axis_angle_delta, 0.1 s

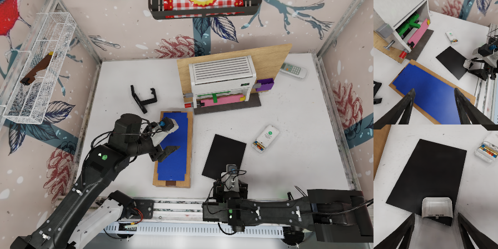R 107 -88 23, 64 0 -77, -2 -100 -1, 76. L 224 116 199, 39 -66 -64, -86 -50 0, 71. Camera 0 5 853, 39 8 -92, 3 -100 -8

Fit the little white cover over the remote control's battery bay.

right position: 0.1 -0.1 0.0; rotation: -0.82 -0.05 -0.57 0.2; gripper: 7.0
left position: 0.0 0.0 0.0; gripper: 7.2
